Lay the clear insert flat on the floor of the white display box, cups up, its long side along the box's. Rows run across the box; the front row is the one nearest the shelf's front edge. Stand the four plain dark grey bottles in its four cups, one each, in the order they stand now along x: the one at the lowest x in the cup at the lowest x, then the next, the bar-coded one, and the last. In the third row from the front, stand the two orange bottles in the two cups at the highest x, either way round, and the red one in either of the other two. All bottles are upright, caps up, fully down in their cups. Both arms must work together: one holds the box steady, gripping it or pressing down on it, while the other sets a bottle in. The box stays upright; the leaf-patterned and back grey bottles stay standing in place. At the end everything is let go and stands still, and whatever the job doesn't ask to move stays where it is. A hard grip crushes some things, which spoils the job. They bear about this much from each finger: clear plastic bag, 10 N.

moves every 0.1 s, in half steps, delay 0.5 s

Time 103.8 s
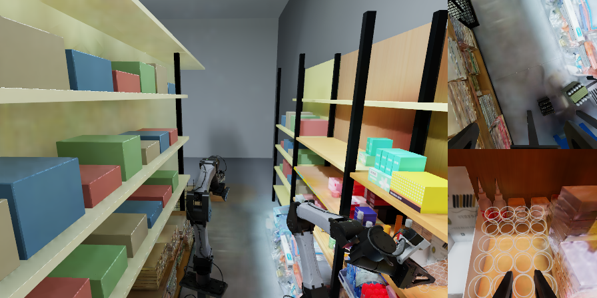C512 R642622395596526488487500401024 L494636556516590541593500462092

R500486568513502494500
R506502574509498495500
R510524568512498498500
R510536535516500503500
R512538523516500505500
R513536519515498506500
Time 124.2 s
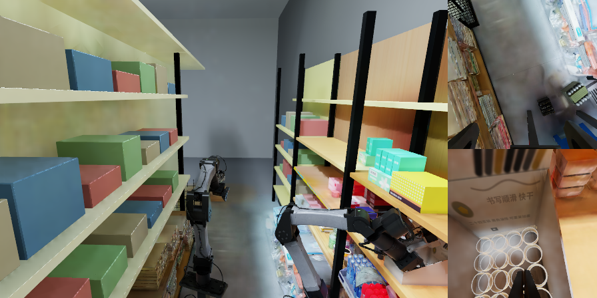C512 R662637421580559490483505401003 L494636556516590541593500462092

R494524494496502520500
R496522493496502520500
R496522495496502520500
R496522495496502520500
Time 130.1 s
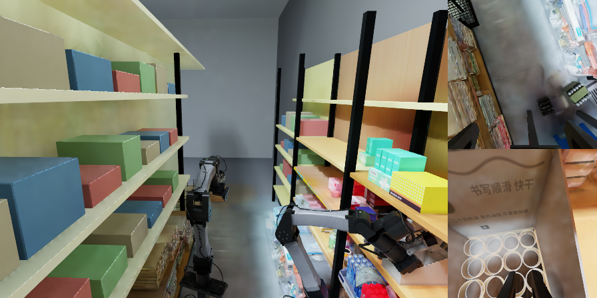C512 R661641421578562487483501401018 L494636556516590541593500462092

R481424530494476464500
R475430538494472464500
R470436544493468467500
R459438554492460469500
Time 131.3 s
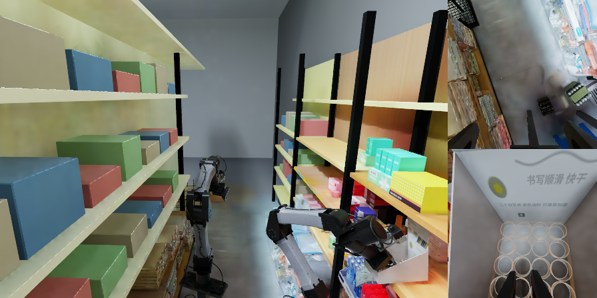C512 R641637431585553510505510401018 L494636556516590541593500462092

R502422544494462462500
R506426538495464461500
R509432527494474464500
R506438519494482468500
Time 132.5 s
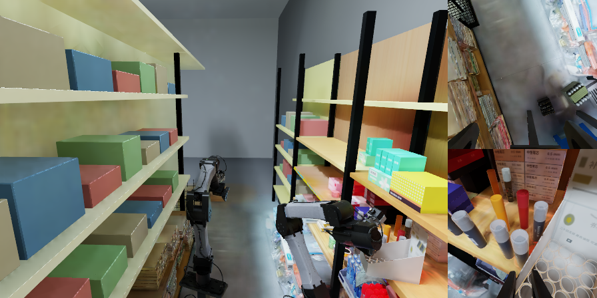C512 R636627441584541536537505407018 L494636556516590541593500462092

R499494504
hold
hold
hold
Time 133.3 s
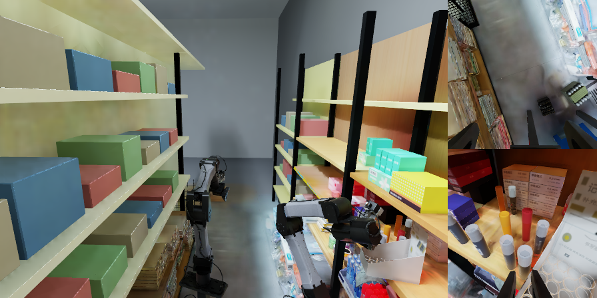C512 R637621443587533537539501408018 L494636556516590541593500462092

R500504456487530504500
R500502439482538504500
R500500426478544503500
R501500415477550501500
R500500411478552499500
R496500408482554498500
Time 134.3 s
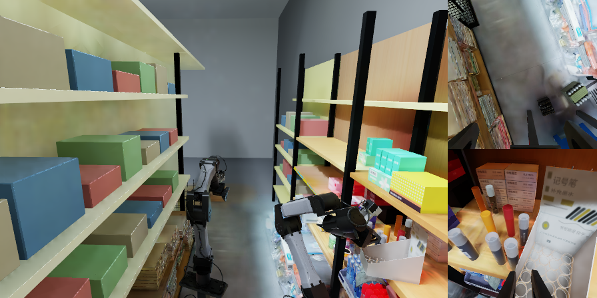C512 R633620438593536511512500401018 L494636556516590541593500462092

R495502430488534496500
R497498442486526496500
R499498448486522496500
R499502448487520498500
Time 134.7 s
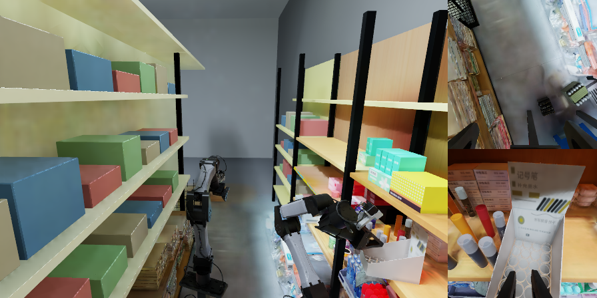C512 R632621432593536494493501400018 L494636556516590541593500462092

R499508448489520498500
R500508449489520498500
R500502451485516499500
R500496456483514499500
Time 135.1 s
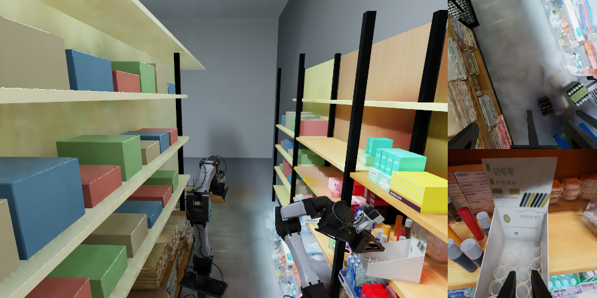C512 R631622429592536485483505402018 L494636556516590541593500462092

R500490458480512498500
R500492458480512498500
R500490458478510499500
R501492460478510499500
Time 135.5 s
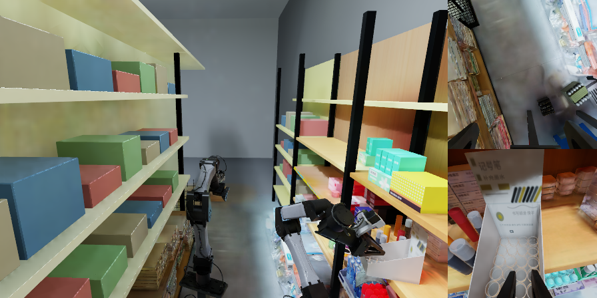C512 R631625427592536483478509403018 L494636556516590541593500462092

R502488463480508498500
R503486472480506498500
R504482480482504498500
R504484486487500498500
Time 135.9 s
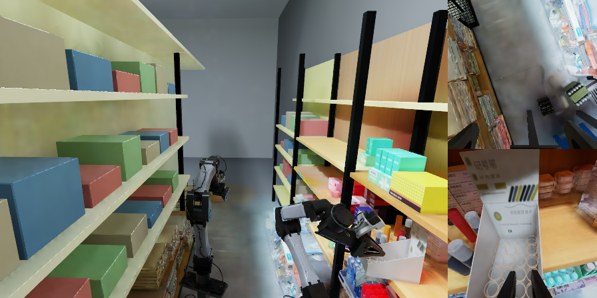C512 R631625427591536482477510403018 L494636556516590541593500462092

R504488492490500497500
R503492497
R502496499
hold
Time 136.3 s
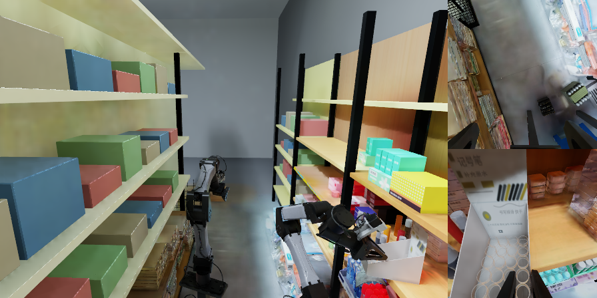C512 R631626423590536476472505404018 L494636556516590541593500462092

hold
R501500504
hold
hold
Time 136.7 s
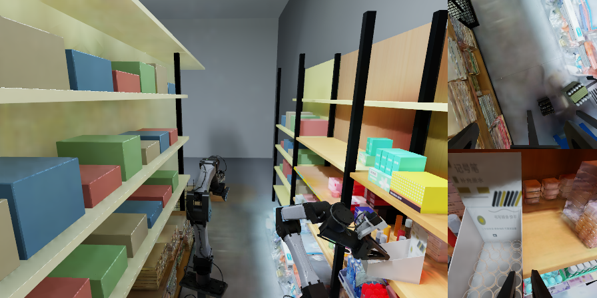C512 R631624421590534474472501404018 L494636556516590541593500462092

hold
R503508503
R505518503
R506522500
R504520494
R503512490
R502512489
R505512490
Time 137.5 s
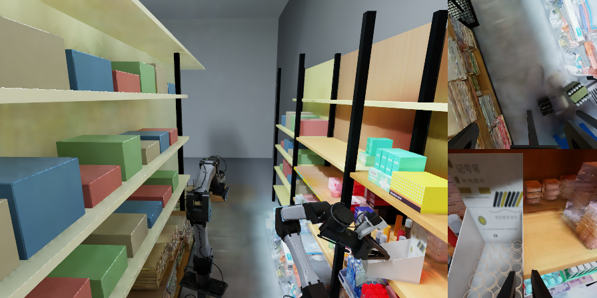C512 R631625422591534476474501404018 L494636556516590541593500462092

R505514490
R502508489
R498500488
R499496490
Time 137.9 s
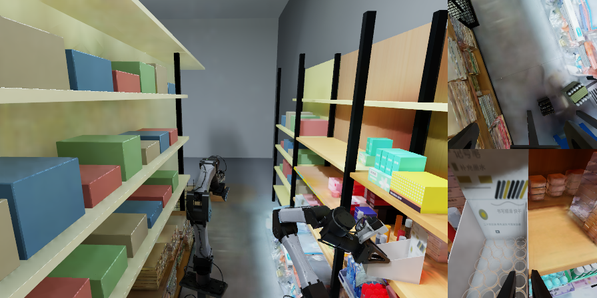C512 R632629422591534477474502403018 L494636556516590541593500462092

R497496492
R497498492
R498498494
R498498494
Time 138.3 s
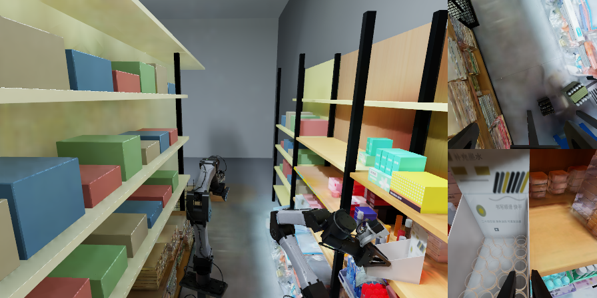C512 R633631422591534477475502403018 L494636556516590541593500462092

R498500494
hold
hold
R500500500500498500495
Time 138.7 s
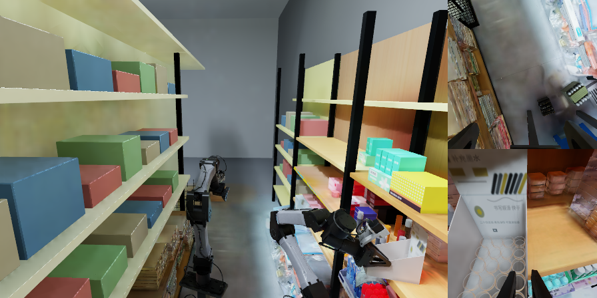C512 R633631422591534476474502404018 L494636556516590541593500462092

R500500500500498500495
R500500500500498500495
R501500502502498499495
R501500502502498499495
R501500504502498499495
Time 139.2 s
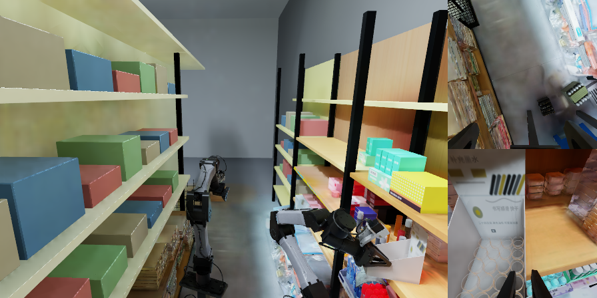C512 R633630422591534475473501404017 L494636556516590541593500462092

R501500504500498500495
hold
hold
hold
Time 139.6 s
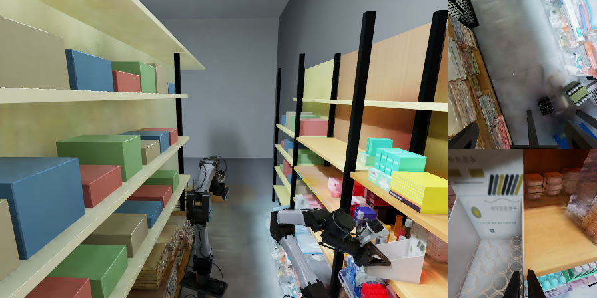C512 R633630421591534474472501404007 L494636556516590541593500462092

hold
hold
hold
hold
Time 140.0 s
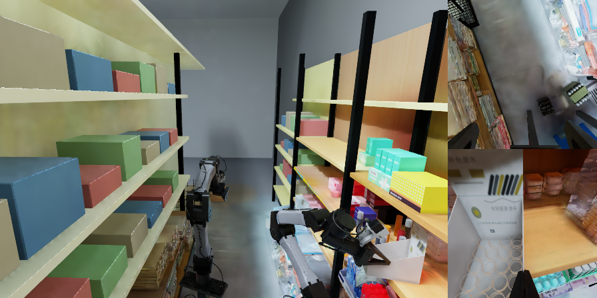C512 R633630421591534474472501404002 L494636556516590541593500462092

hold
R513494487
R525488475497500497500
R537486471495496497500
R542486467495496497500
R542488467495496497500
R541488471495496497500
R542488473494494496500
R540486476494494496500
R542486475494494496500
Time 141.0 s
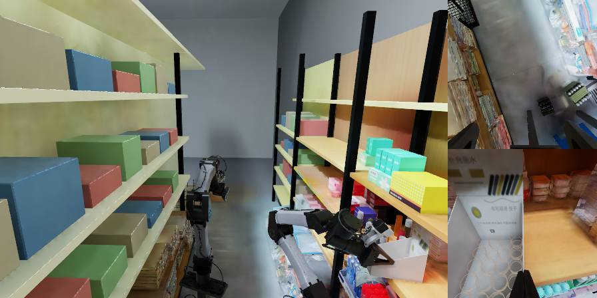C512 R637630421592534481480501402002 L494636556516590541593500462092

R541486478494494496500
R530486482494498496500
R525488481497498497500
R522490484
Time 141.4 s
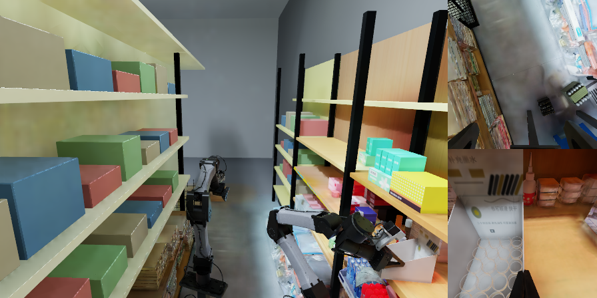C512 R644630418593534488487501401002 L494636556516590541593500462092

R525492485498498501500
R520492489
R517494488501500502500
R517496488
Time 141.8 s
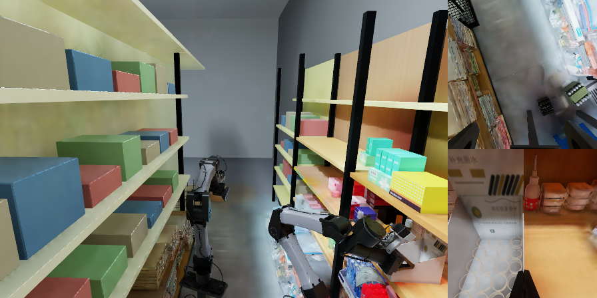C512 R649630417594533493492500400002 L494636556516590541593500462092

R519498487501500504500
R519500487
R513500487
R507500489
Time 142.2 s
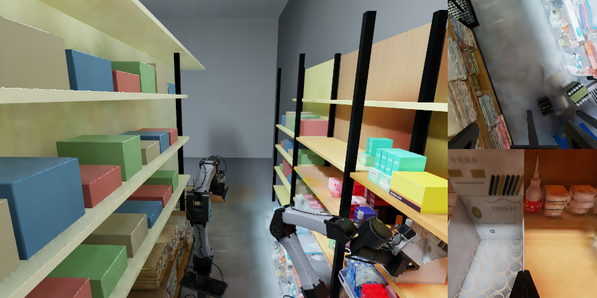C512 R652630416594533496495501400002 L494636556516590541593500462092

R503500490
R503500490
R503500490
R503500490
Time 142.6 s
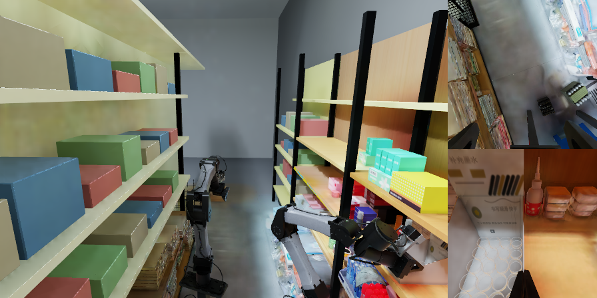C512 R654630415594533498498501400002 L494636556516590541593500462092

R501500491
R499500492
R498500494
R499502496
R497502497
R497504497
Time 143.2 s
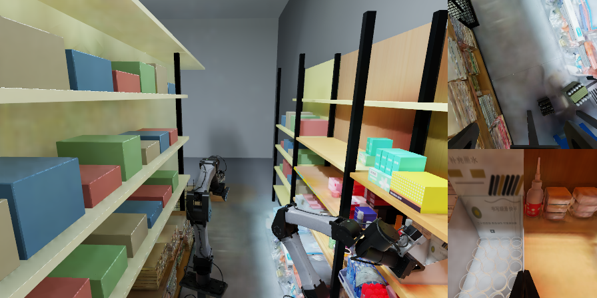C512 R655630415594533498498501400002 L494636556516590541593500462092

R497504497
R499504498
R499504498
R499504498
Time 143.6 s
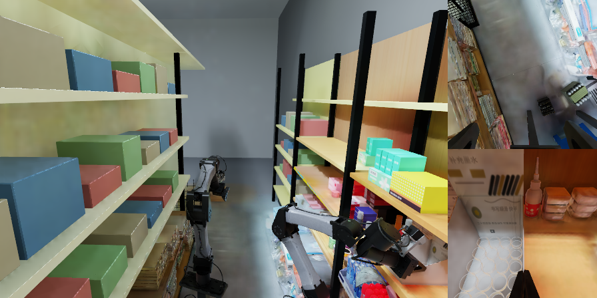C512 R655630414594534497497501400002 L494636556516590541593500462092

R497504499
R498504501
R498504501503500501530
R500504500503500501530
R501498502501496497518
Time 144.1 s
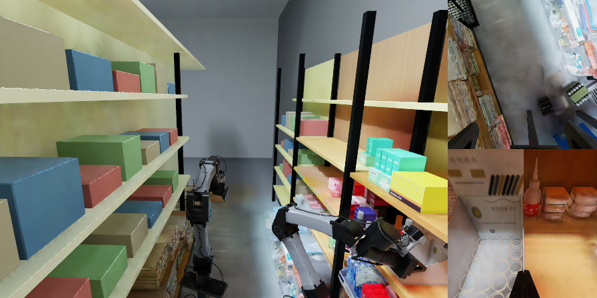C512 R655630414594534497496501400002 L494636556516590541593500462092

R502488506498494494500
R503486508497494492500
R503486509498494494500
R503486509498494494500
R503486508498494494500
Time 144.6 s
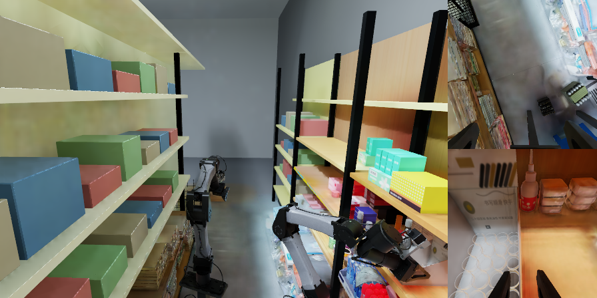C512 R655633413593538495494503400030 L494636556516590541593500462092

R494474513499492490500
R486462520502490487500
R472464518498492488500
R464468518495496491500
R453484529495496497500
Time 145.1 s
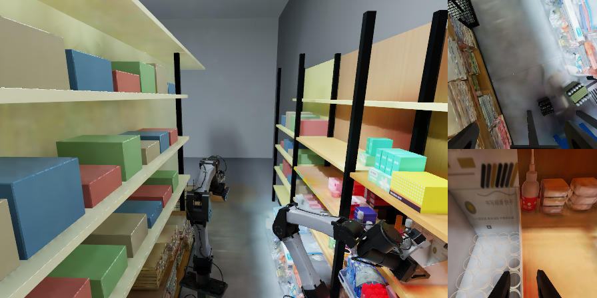C512 R655633414593537497495504400030 L494636556516590541593500462092

R448500539495494504500
R444504559497486510500
R445504575498480513500
R450496591499472511500
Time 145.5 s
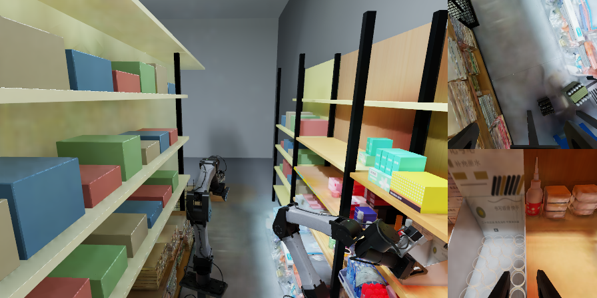C512 R652629415595532499498505400030 L494636556516590541593500462092

R456496595501470510500
R461498589503470508500
R471502569504478507500
R476502561506480504500
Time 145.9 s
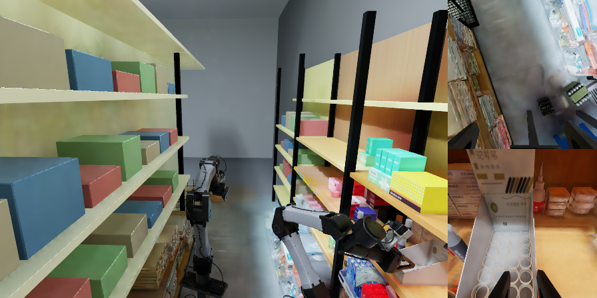C512 R644627420595533501501501400030 L494636556516590541593500462092

R479500556505482503500
R481496551504482501500
R484496546504484501500
R488498540504486501500
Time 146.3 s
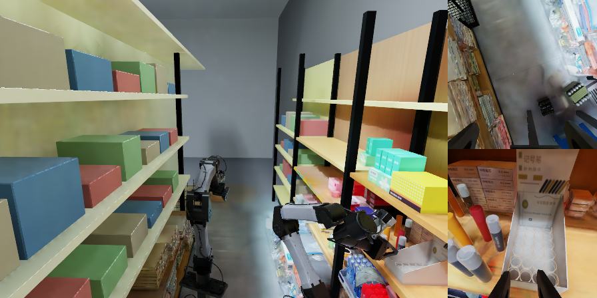C512 R639624431593535512513499401030 L494636556516590541593500462092

R490500533506488500500
R492500532506486500500
R493500534506486500500
R494500534505484503500
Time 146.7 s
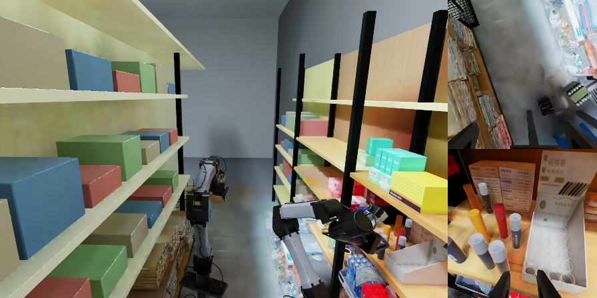C512 R637622437592535518520498402030 L494636556516590541593500462092

R496502531507486502500
R495502523507488502500
R495504516508492504500
R496504514508494504500
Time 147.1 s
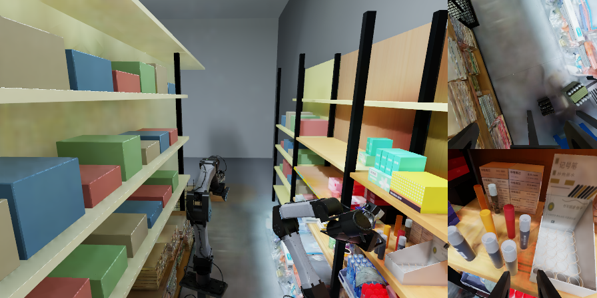C512 R636622439592534522524499403030 L494636556516590541593500462092

R498504511508496504500
R498504511506496504500
R497504510505496503500
R498502507
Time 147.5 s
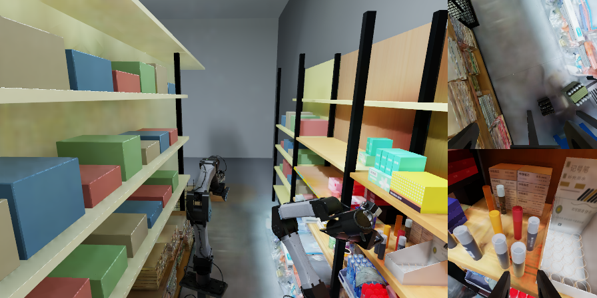C512 R636622442591534526528498404030 L494636556516590541593500462092

hold
hold
hold
R511504502
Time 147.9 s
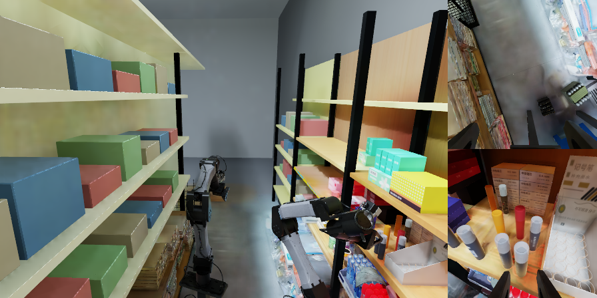C512 R636622443590534528529500404030 L494636556516590541593500462092

R521508506
R521508499
R525514485498510501500
R528514478496514501500
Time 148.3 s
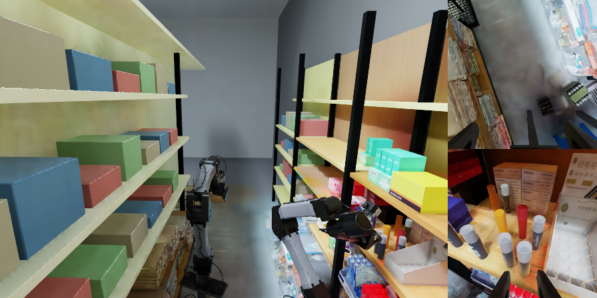C512 R636622443590534528530501405030 L494636556516590541593500462092

R529516480496512501500
R526512478494514500500
R527508474494516500500
R526510476494516500500
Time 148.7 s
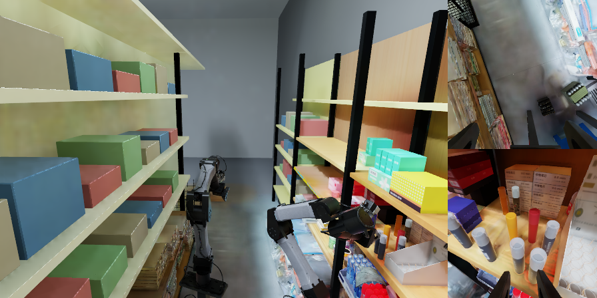C512 R637622447588533534536502407030 L494636556516590541593500462092

R526510478495516497500
R524510477495516497500
R519506475494516496500
R514502474492516496500
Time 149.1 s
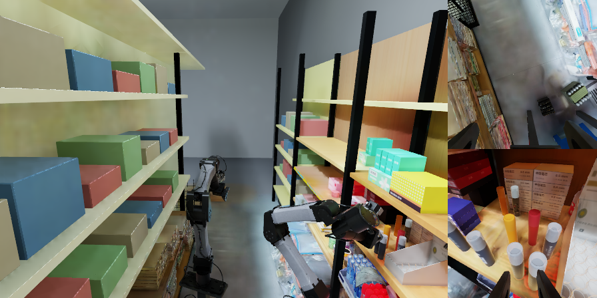C512 R640624448587534536537504407030 L494636556516590541593500462092

R513502475492514496500
R509504478492512496500
R510504480492512496500
R509502482494510496500
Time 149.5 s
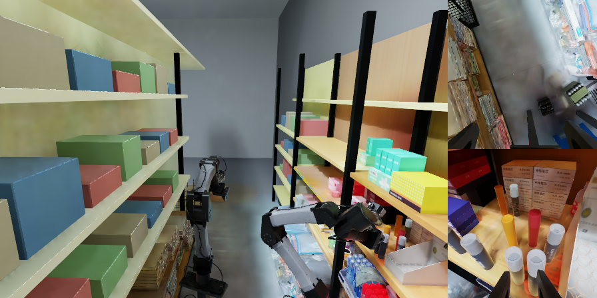C512 R642625449587535536536505407030 L494636556516590541593500462092

R506498487495506497500
R506496492
R503498497
hold
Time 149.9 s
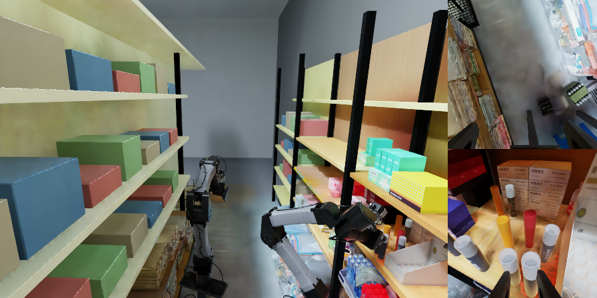C512 R643625447588535532533504406030 L494636556516590541593500462092

hold
hold
hold
R501500502502500499470 L513498496502508499500
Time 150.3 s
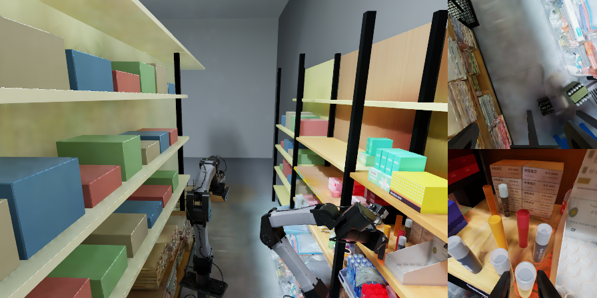C512 R644625446589534529530501405030 L494636556516590541593500462092

R500500500502500499470 L525498494505516496500
R500500500500500500481 L535496490507522496500
R500500500500500500481 L544494487510528492500
R494498496501504504481 L559494476512538492500
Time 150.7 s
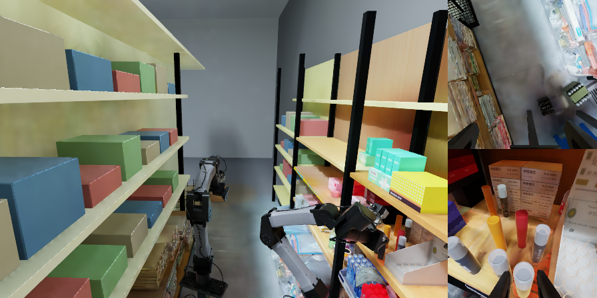C512 R644625445589534529530501405030 L494636556516590541593500462092

R488496489504510507490 L573494465516546490500
R487484481499520504490 L583494457516552490500
R485474475496530501490 L583492457517554488500
R481464475494540496490 L581492458517554488500
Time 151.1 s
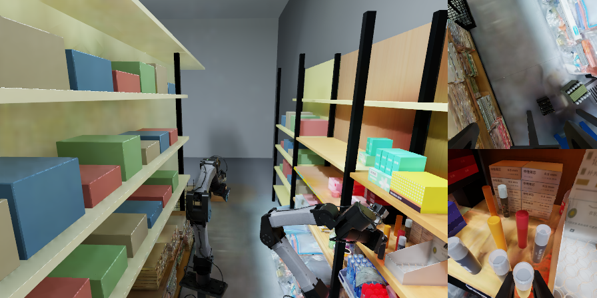C512 R644625446589534529530501405021 L497636555520589540590500456092

R475456477494546489490 L581494458517552488500
R474440479495548480490 L581494458517552488500
R473428475499550471490 L581492458518552485500
R476424468507550464490 L578492457518552485500
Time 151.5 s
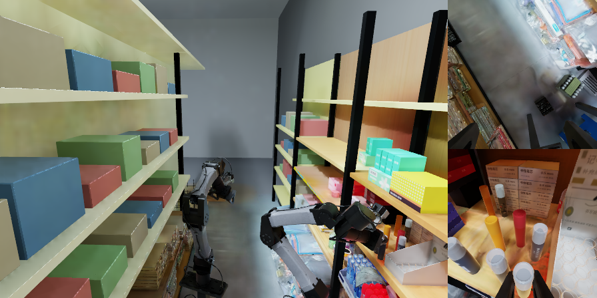C512 R643625444590536523524502403021 L508636548532586539578499437092

R482426460516552461490 L578492457520552485500
R485432450523552461490 L578490455520552485500
R488438445525552462490 L578488455520552483500
R491444429522556465490 L577488453520552483500
